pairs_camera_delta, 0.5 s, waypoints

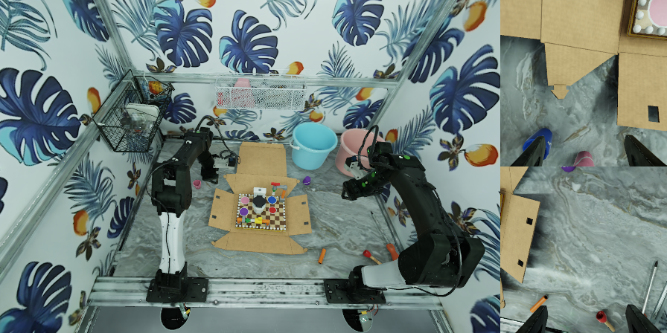R 382 103 777, -10 45 89, 97 -17 19, 71. L -156 40 951, 21 58 79, 5 80 -60, 70. Camera 854, 3 -64 -76

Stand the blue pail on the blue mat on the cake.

R: position x=+0 y=+0 z=+0 grip=-1 | L: position x=-77 y=-32 z=+58 rotation rx=-1.2 ry=-12.5 rz=-24.5 grip=+1
